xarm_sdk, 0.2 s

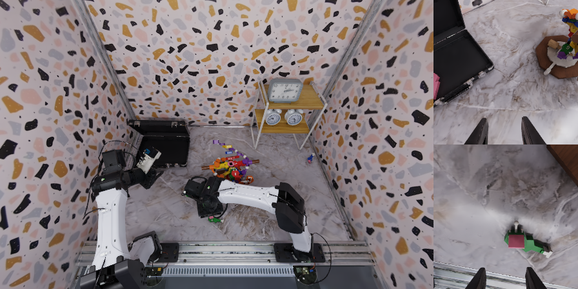R 141 78 78, 1 6 -100, 20 -98 -5, 36. L 257 289 239, 62 -45 -65, -59 -80 -1, 34. Camera -129 62 879, 64 -2 -77, 0 -100 2
right.set_servo_cartesian([140.5, 78.3, 77.6, -176.9, -1.0, 11.6])
right.set_gripper_position(327)
left.set_servo_cartesian([256.8, 288.7, 238.7, -178.8, -49.6, -37.3])
left.set_gripper_position(312)

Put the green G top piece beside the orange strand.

right.set_servo_cartesian([137.8, 64.1, 70.9, -180.4, 0.2, 12.1])
right.set_gripper_position(335)
left.set_servo_cartesian([256.8, 288.7, 238.7, -178.6, -49.7, -37.5])
left.set_gripper_position(315)
